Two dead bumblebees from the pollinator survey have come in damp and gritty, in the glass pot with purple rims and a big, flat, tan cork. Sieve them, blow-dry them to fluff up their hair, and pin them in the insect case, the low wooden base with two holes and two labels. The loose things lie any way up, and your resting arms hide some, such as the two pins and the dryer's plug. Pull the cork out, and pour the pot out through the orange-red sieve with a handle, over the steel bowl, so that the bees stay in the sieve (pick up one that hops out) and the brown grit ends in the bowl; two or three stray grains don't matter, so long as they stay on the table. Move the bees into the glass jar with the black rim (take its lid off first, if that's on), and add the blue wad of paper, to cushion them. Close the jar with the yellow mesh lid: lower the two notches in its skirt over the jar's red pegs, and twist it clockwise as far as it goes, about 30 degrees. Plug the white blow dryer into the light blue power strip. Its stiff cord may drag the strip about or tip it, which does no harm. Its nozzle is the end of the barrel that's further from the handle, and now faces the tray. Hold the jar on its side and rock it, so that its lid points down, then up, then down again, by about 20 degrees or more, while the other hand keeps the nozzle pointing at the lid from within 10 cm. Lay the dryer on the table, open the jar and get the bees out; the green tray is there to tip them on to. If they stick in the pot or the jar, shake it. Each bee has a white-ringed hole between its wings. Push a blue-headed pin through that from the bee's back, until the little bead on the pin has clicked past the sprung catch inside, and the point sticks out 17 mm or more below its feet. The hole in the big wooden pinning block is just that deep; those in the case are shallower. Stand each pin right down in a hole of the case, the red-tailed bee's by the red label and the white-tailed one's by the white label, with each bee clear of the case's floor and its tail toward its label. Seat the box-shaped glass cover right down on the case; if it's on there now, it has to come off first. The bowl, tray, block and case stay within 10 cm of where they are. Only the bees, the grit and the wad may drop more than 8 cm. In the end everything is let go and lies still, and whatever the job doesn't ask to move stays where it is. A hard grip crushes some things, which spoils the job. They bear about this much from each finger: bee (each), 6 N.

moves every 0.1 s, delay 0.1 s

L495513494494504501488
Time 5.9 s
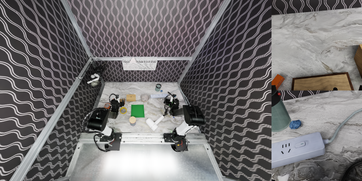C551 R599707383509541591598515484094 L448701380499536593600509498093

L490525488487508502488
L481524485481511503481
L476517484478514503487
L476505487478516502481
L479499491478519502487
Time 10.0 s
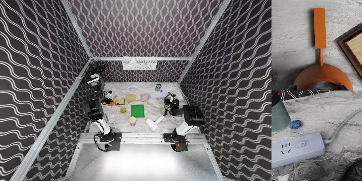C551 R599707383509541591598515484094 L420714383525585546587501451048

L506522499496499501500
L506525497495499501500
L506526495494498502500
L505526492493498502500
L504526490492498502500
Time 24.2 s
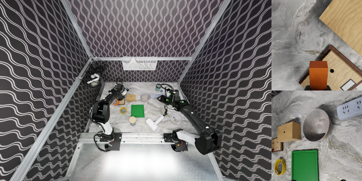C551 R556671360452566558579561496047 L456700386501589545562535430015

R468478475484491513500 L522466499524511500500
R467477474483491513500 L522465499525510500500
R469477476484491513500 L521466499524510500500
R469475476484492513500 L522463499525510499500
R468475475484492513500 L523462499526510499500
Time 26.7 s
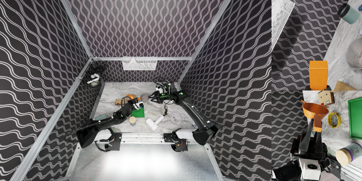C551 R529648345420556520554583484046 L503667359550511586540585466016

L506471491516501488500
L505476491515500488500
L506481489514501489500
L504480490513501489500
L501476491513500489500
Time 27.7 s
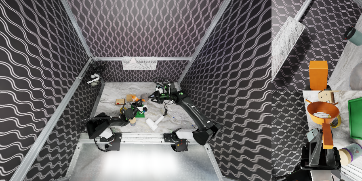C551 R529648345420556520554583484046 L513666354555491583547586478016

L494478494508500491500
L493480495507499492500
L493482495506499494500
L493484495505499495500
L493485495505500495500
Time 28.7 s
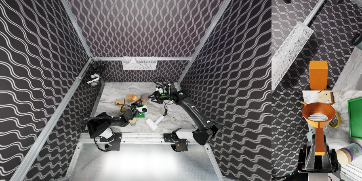C551 R529648345420556520554583484046 L512661352554482582553583484016

hold
L501504501
L501505501
L501505501
L501504501
L501504501
L501503501
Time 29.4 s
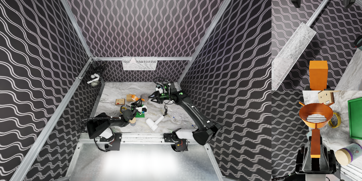C551 R529648345420556520554583484046 L511660352554481582554583484016

hold
hold
hold
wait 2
R487506505
R478511509
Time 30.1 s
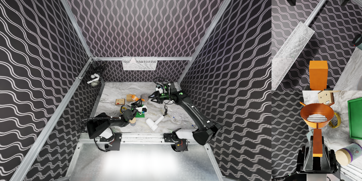C551 R529648345420556520554583484046 L512661352554482582553583483016

R474513511500501501500
R477516512499503501500
R482514510500504501500
R484510508501504501500
R487507508501503501500
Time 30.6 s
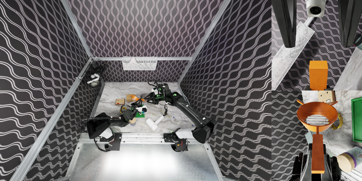C551 R520654346419556519554583485046 L512661352554482582553583483016

R489507508
R491507508
R491508506
R491508506
R492508505
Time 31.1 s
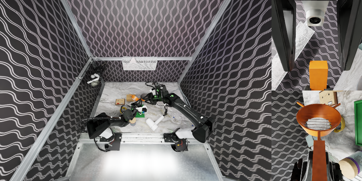C551 R517656347419556520554583486046 L512661352554482582553583483016

R493507505
R495505505
R497504504
R498503504
R499503503
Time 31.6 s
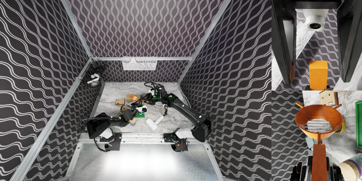C551 R515657348419555521553583486046 L512661352554482582553583483016

R499503503
R499503503
R499503502
R499502502
hold
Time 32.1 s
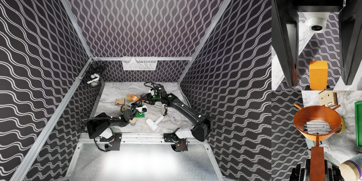C551 R515658348420556521553583484046 L512661352554482582553583484016

hold
R500500500500500500494
R500499500500500500494
R500499500500500500488
R500500500500500500488
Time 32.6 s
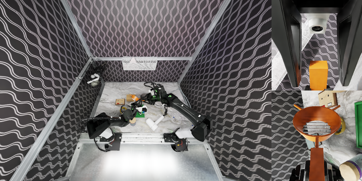C551 R515658348420556521553583484036 L512661352554482582553583484016

R500499500500500500488
R500499500500500500488
R500499500500500500488
R500499500500500500488
R500500500500500500490
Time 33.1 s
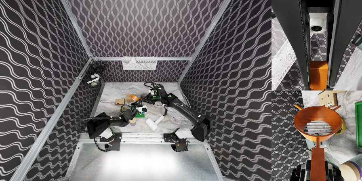C551 R515658349420555521553583484016 L512661352554482582553583483016

R500500499500500500491
R500500499500500500495
R500500499500500500495
R500500499500500500495
R500500500500500500504
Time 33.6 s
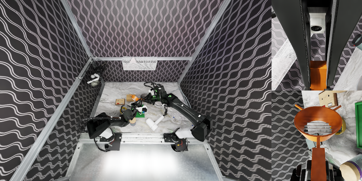C551 R515658349420555521553583484016 L512661352554482582553583483016

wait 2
L500499500501500499521
L500499500501500499521
L500500500500500500515
L500502500
L500503500
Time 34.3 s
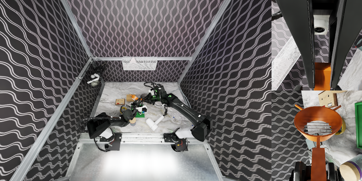C551 R515658349420556521553583484016 L512660352554481582554583484036

L500503500
L493506490
L486508481
L481509476
L484508482
L487507486
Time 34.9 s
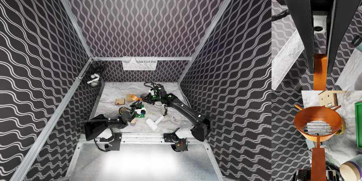C551 R515658349420556521553583484016 L509660347555481581554582483036

L489509488
L487510486
L487507488
L489507490
L490507491
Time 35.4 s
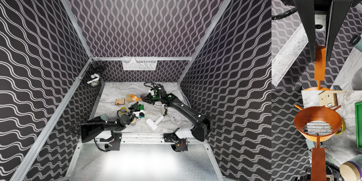C551 R515658349420556521553583484016 L506661342555481582555582483036

L491508491
L490508490
L491507492
L492506495
L493506497
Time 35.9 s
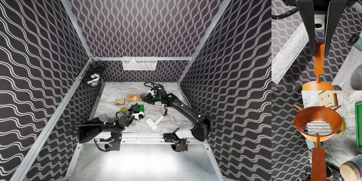C551 R515658349420556521553583484016 L504662339554481582555582483036

L494506498
L495507498
L495506498
L496505498
L498501498
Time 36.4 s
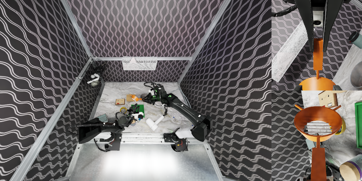C551 R515658349420556521553583484016 L503663339554482582553583483036

hold
hold
hold
hold
R497501511506500498500 L489511504495497496500
R494503523512499496500 L479522507489494494500
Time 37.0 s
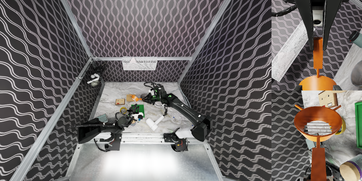C551 R515658349420556521553583484016 L503664339554482582553583484036

R492503527514500496500 L477524508488493493500
R490501533520500495500 L470516508484490490500
R490497535526500495500 L464510507481488489500
R489496538530499494500 L458508506478486489500
R488498539531500493500 L457516506475485492500
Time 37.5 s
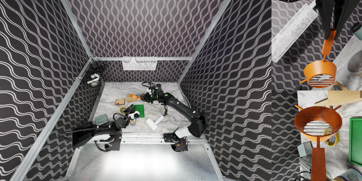C551 R512664356423558527560580497016 L492665339544486589565573479036

R490500539531500492500 L462526507471485497500
R492501538531501491500 L464526506470486498500
R494503537531501490500 L463523505470486497500
R496506536531501489500 L461523503470486497500
R498511534530502488500 L461521501470486496500
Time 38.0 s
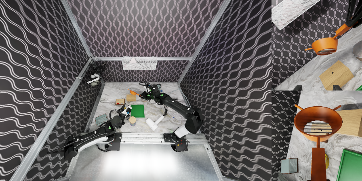C551 R509667367428555543567570523016 L477664341528505596580555474036

R500513533529502487500 L461518499471486495500
R503512531529503487500 L463517498472487493500
R504510531529503487500 L465515496472488491500
R509510529528504486500 L466514496473489490500
R512510529528504486500 L468512495473490489500
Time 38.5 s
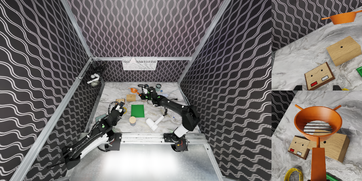C551 R509675377438551559578546543016 L459665343508533594590537479036

R517513524528504485500 L470513495472491489500
R522515520527505485500 L472512494472493488500
R529516513525505486500 L476511493474495488500
R533515507523505488500 L481510493477497488500
R533511504520505490500 L488509492480500489500
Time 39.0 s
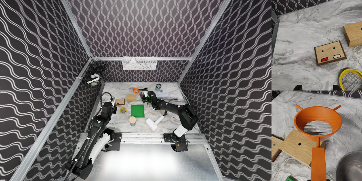C551 R517688378447548570584518551016 L443666344495557582597521491036

R535503501518505493500 L490506493482500490500
R535494497518505497500 L489503494484500490500
R536492493517505499500 L486501495485499490500
R527487497514504501500 L492500495488500492500
R527488497512504502500 L490499497488500492500
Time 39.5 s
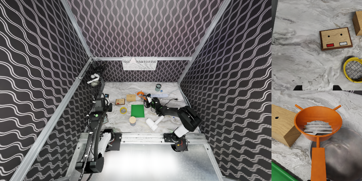C551 R529698373453547575586505551016 L434667343495570571599511497036

R529490495511503502500 L486497499487499491500
R534496489510503502500 L479494502486497491500
R524493493509502502500 L488496501489499492500
R512496499508501503500 L500499497493503494500
R504497504508501504500 L507501493496504495500
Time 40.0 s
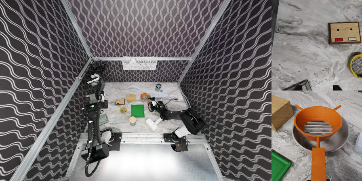C551 R540703368456544578587501549016 L426667346496580559600504502036

R504503505507501503500 L507497494498503497500
R506509504505502502500 L505496495499502497500
R505504504505502502500 L505495496499502497500
R504499505505502503500 L505495497
R503497505505502503500 L503496497
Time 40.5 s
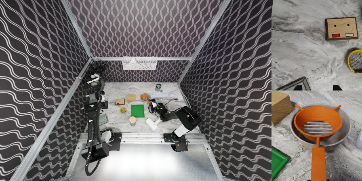C551 R540707367455542579587500550016 L427668345499582558600502500036

R504500504505502502500 L502498498
R504503503504502502500
R505504503503502502500
R505503503503502501500
R505502502
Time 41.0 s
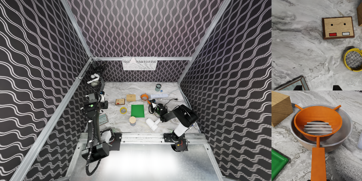C551 R540709368454539580587500550016 L428667344501582557600500499036

R505502502
R505501502
R505501501
R506501501
R506501501
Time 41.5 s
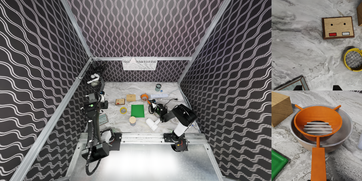C551 R540709368454538580587500550016 L428667344501582557600499499036

R505501502
R504500502
R502500501
hold
hold
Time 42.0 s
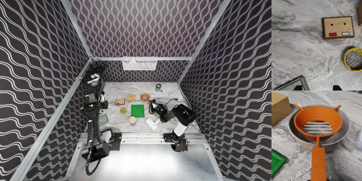C551 R541709368454538581587500549016 L428667344501582557600499499036

hold
R501500501500501500530 L510507492494496498509
R501500500500501500530 L521513483488492496509
R500500500500500500519 L519513483488492496506
L522513481485487495510
L525512481482483495510
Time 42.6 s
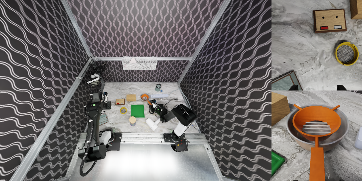C551 R541710368455538581587500548045 L434669342503586551600496500047

R507500487 L532512482480483494515
R515500474 L529513481479482494510
R518498469 L519513481481481496505
R510477474503498503507 L520512480481481497510
R503460480505497504507 L525512479480482497510
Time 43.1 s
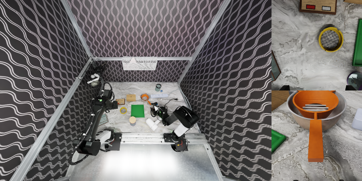C551 R547712360456541580588500548046 L448672338506595532599489513066

R500464484504497503500 L520510481483484498506
R494472481500496501513 L518510481484484498510
R487485477494495497513 L517509481484485498510
R482484474493495497507 L521509481483486497505
R488485484495497498500 L516507484486489498500
